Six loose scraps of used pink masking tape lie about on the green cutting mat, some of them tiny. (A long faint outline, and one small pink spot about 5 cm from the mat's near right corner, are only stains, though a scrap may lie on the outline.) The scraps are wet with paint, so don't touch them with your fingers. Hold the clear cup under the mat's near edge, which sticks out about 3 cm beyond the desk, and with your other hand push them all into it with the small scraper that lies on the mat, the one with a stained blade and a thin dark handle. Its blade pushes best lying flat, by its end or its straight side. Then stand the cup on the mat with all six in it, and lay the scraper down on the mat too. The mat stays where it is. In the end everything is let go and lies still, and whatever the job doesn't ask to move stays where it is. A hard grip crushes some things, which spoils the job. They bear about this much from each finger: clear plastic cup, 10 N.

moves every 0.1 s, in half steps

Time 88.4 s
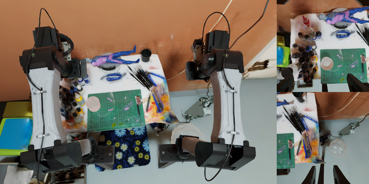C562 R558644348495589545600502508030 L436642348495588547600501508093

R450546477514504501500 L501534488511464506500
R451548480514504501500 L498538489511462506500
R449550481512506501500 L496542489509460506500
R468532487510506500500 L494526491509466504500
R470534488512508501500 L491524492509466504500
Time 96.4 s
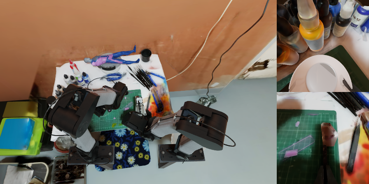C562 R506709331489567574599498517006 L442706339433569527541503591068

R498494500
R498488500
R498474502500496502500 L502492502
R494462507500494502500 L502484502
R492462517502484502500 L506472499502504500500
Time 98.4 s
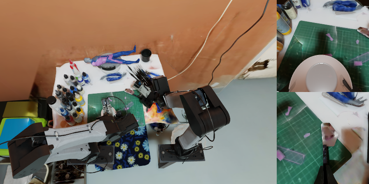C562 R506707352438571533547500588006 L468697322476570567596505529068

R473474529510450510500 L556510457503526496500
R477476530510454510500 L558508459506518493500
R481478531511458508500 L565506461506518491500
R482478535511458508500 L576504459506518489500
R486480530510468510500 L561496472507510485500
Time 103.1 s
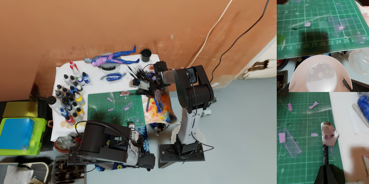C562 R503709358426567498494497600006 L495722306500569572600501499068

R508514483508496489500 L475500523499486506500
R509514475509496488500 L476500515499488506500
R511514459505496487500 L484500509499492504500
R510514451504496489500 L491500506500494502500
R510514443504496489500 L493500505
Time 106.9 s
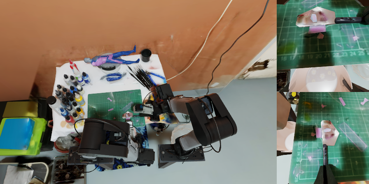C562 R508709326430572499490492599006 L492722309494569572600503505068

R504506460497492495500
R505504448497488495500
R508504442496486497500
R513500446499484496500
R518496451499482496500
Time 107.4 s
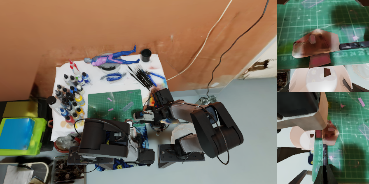C562 R510709316433574493482494598007 L492722309494569572600503505068

R528486463500482492500
R535476479504480493500
R530466502513480486500
R518452530523480486500
R508450532527480477500 L496500501
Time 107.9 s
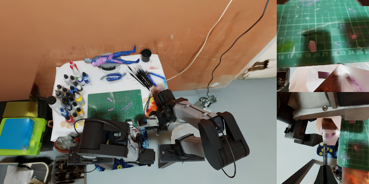C562 R517706308446582482470501595006 L493722308495570571600502505068

R498450536529482469500 L495500503
R489448532530484463500 L495500503
R488450530529492461500 L495500503
R482452527529500461500 L495500503
R477452524529506459500 L496500501
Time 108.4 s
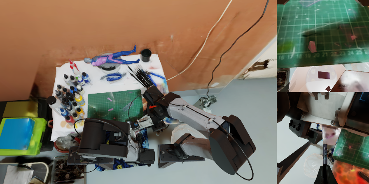C562 R516699308473596490456497590006 L493722308495570571600502505068

R473452521529512459500 L496500501
R471452521529514461500 L496500501
R469452520528516463500 L496502501
R467452520528516465500 L496502499
R469458522526514475500 L496502499
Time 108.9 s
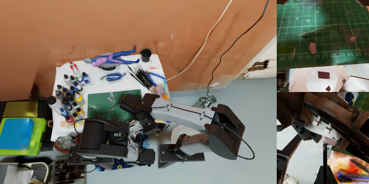C562 R513693306505600504454499589006 L493722309495569572600502505068

R471466522521514486500 L496502499
R473472523517512497500
R473476521511510504500
R474478519507508508500
R474478517504506509500
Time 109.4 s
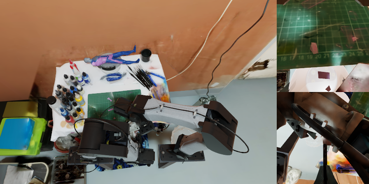C562 R513691307513599510457497590006 L492722309495569572600502505068

R472478515504504509500
R473480513502504511500
R478484510502502509500
R489492506
R493496503
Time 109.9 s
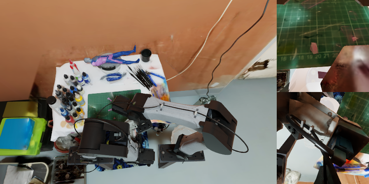C562 R510689309510599512458493591006 L492722309495569572600502505068

R496498501
hold
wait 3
R501502504497500504500
R504504511496500509500
R511508527490500520500
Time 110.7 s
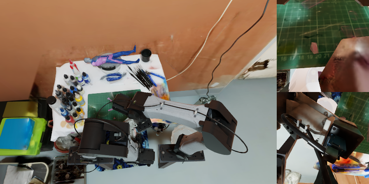C562 R509689311507599511460493591006 L492722309494569572600503505068

R517512536486500530500
R525518538480496535500
R521524535478490538500
R495528534475486544500
R471530531474484546500
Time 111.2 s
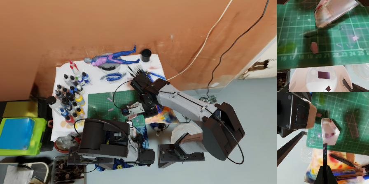C562 R511691325482598503467491594006 L492722309494569572600503505068

R446534523475482544500
R434532521475484542500
R433520519480488539500
R428510530482492539500
R423506535484494539500
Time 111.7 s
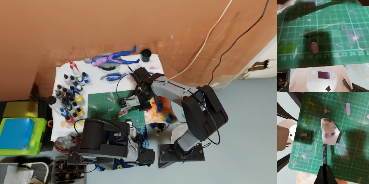C562 R499698332461592490464495593006 L492722309494569572600503505068

R429508534484494536500
R432510533485494534500
R431512539486494536500
R435512537489496532500
R444514531488496530500
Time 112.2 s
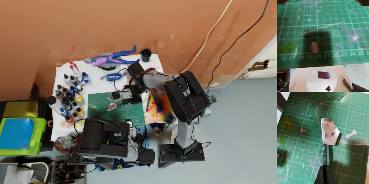C562 R486703341446582482462495592006 L492722309494569572600503505068

R452510523488496526500
R459508522491496523500
R468506518492498519500
R475508511494498517500
R483512505495498513500
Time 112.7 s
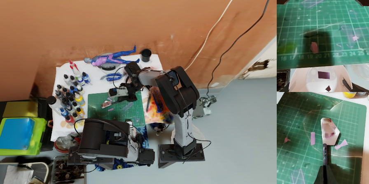C562 R479706345439576479461494592006 L492722309494569572600503505068

R488514499494500511500
R492508498494500509500
R498508491494500507500
R503508486495500505500
R506512483495500505500
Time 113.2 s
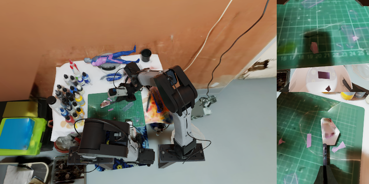C562 R477707346436574480461492592006 L492722309494569572600503505068

R509514477493500503500
R514516474489500502500
R511512476492500500500
R511510478491500502500
R511510478491500502500
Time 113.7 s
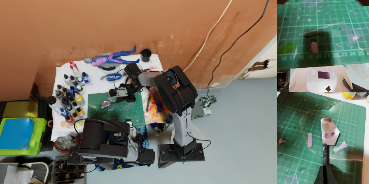C562 R477708346436574479461492592006 L492722309494569572600503505068

R508510479491500502500
R508508481493500503500
R508508481493500503500
R507506485494500501500
R507504487
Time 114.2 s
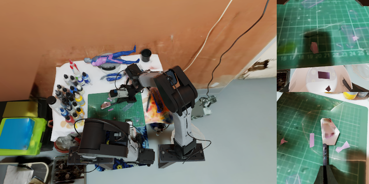C562 R478709344435572478461493592006 L492722309494569572600503505068

R506504489
R506504491
R505502495
R505502497
R505502497
hold
R502502500 L500502500502500500500
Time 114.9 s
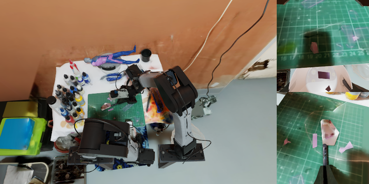C562 R478709343434572477461494592006 L492722309494569572600503505068

R502504500503498495500 L500502502506500501500
R502504500504492493500 L501502504512502501500
R504506501506486491500 L503500507516502499500
R503504507508476493500 L504498509521502496500
R501504515511466496500 L508496510524502495500
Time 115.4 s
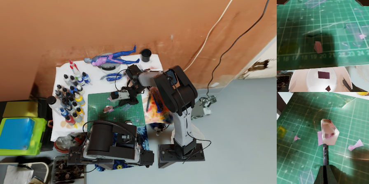C562 R481709340441575470455501589006 L490724309491565576600507505068

R496504520514458503500 L510494510522502494500
R494504521517452508500 L511494508520502494500
R496504520516454510500 L511492504514502493500
R498504518516458510500 L510492502510502492500
R503504515516468510500 L510492502508502491500
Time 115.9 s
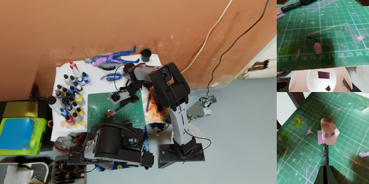C562 R483709339451576457434501575006 L491723310492559580600506506068

R508504512514478509500 L508494502508504493500
R513504507511486508500 L504496501505502497500
R520506500507492506500
R528506494505494503500
R531506490506496499500
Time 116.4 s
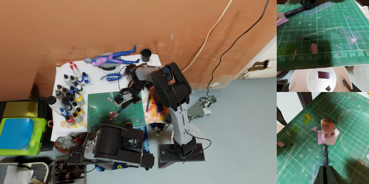C562 R486709337451575455429497571007 L492723311494557582600503505067

R531506490506496499500
R530504492508496500500
R520504500508496500500
R518504502508496500500
R518504504508498500500
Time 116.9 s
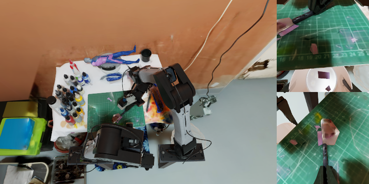C562 R490709333452575454429497570007 L492723311494557582600503505067

R520504500508498500500
R516504503508498500500
R516504503508498500500
R515502505508498500500
R515502505508500500500
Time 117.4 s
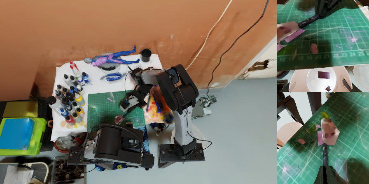C562 R493709331452575455429497570007 L492723311494557582600503505067

R511502508508500500500
R508502510508498502500
R506500511508498502500
R503500513508498502500
R503500513508500502500
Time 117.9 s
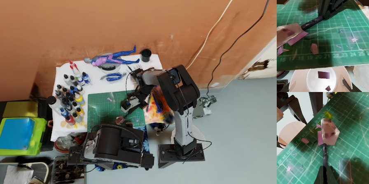C562 R494709330452575455429497570006 L492723311494557582600503505067

R501502515508500502500
R501500515508498502500
R501500513506498501500
R501500513506498501500
R501500513
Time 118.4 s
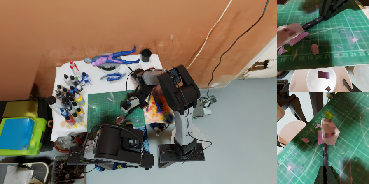C562 R494709330452575455429496570006 L492723311494557582600503505067

R500500510
R498500510
R498500508
R498500508
R499500506
R501500504504500499500
R506500501504496499500
R511500498506494499500
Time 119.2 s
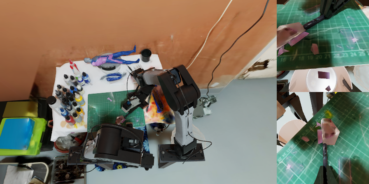C562 R494709331452576455428495569006 L492723311494557582600503505067

R518500493504492499500
R523500486502492498500
R529502478500498498500
R533502468498502498500
R538502457496514499500
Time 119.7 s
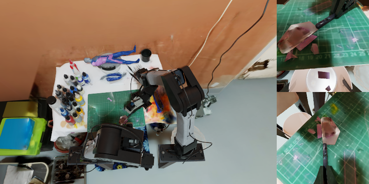C562 R499709331452578460428491568007 L492723311494557582600503505067

R537502452494524501500
R539502443488536498500
R537502438484544499500
R535502432482546498500
R531502429480544500500
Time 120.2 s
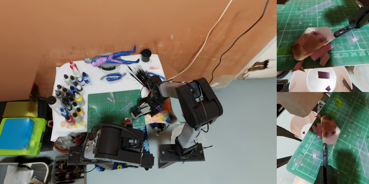C562 R506709326444579475442485580006 L492723311494557582600503505067

R522498433478536499500
R517494438477530501500
R502484464481522504500
R488472487484518507500
R470470516486516507500
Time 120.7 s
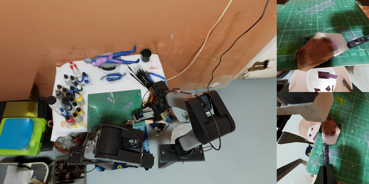C562 R510708320442580483458489590006 L492723311494557582600504505067

R455466540486518507500
R455468540488514508500
R451480541486514507500
R444488541486514507500
R437490546486514507500
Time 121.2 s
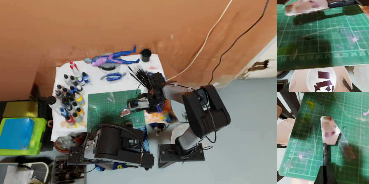C562 R504704333440579490469488594006 L492723311494557582600504505067

R435490548486514509500
R432492549486516507500
R432494549486514507500
R431494549484514507500
R430498551484514507500
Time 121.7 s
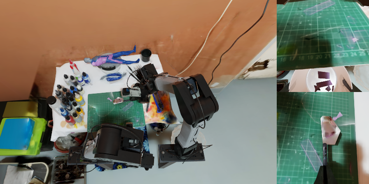C562 R495704348438578497480488597006 L492723311494557582600504505067

R431498549486514507500
R434504541486512507500
R442508531486510507500
R448512522486508507500
R452512514489506506500
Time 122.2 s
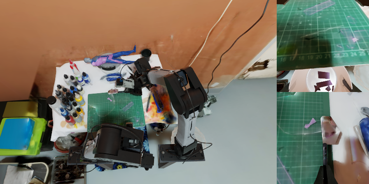C562 R487705359437578502490489599006 L492723311494557582600504505067

R459506502489502506500
R463512492489500506500
R466516487489498506500
R466520485489498506500
R469514483489496506500
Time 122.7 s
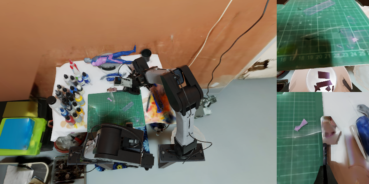C562 R485707362437578504493490599006 L492723311494557582600504505067

R470512477491496506500
R473512472491494506500
R475514464491494506500
R480518459487494505500
R483520454485494503500
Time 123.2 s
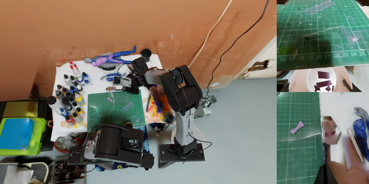C562 R484708363436577506494487599006 L492723311494557582600504505067

R485520454485494503500
R485516456485494503500
R484514460485494503500
R484512460487494503500
R484512460487494503500
R484512460485494505500
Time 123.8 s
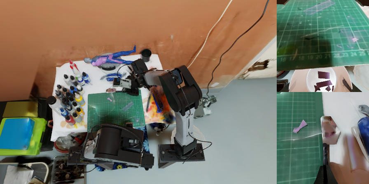C562 R484709361437578505494489599006 L492723311494557582600504505067

R485508466487494505500
R490506478491496504500
R495506485493496503500
R498506489
R499506496
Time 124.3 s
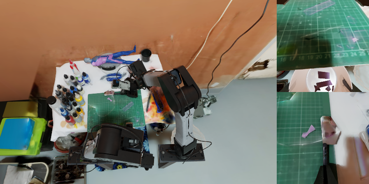C562 R482709358435576501492492599006 L492723311494557582600504505067

R500506498
R500506498
R502504498
R502504498
R502504500
R500504498
R500504500
hold
R500504500
R500504500499498494500 L500500500502500500500
R500506500498498489500 L500500500506500499500
R500504502501496488500 L502502500508500500500
